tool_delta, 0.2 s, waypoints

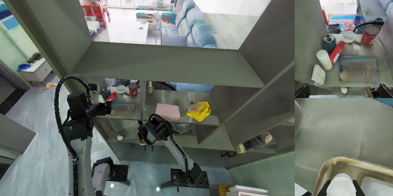R -17 1018 424, -27 77 58, 91 0 42, 30. L -223 508 370, 4 52 85, 100 0 -5, 93. Camera 1127, 2 79 62, 100 -3 0

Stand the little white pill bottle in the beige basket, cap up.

R487501513500499500483 L500500500500500500501
